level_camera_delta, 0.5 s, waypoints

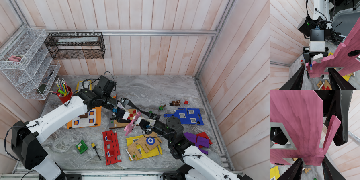R 21 645 367, -80 8 60, 45 -58 68, 43. L -2 590 338, 88 37 -30, -46 56 -69, 60. Camera 877, 0 77 64, 100 0 0

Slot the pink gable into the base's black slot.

R500497503498502503488 L473487500493501503501
